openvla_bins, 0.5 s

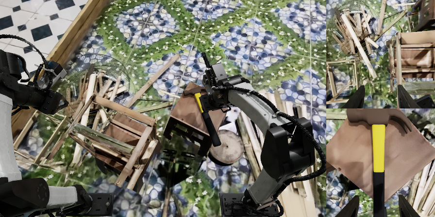R 198 -11 851, -4 24 97, 97 -24 10, 57. L -344 -26 664, 20 8 98, 89 40 -22, 47. Camera 1115, -1 -45 -89

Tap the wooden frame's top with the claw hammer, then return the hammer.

done
